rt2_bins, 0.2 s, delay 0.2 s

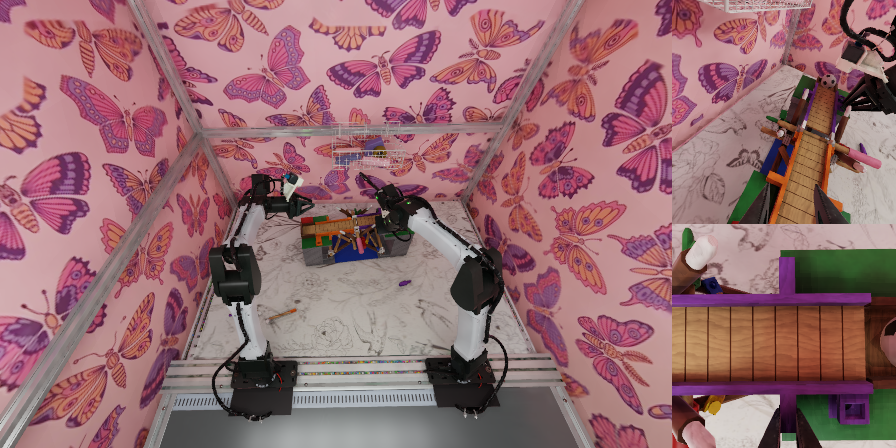R 441 -115 177, 47 0 -88, 11 -99 5, 10. L 496 164 259, 30 -91 -29, -90 -37 24, 29. Camera -121 73 886, 64 0 -77, -2 -100 -1

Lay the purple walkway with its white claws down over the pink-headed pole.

0 128 128 128 128 128 128 255 128 128 128 128 128 128 172
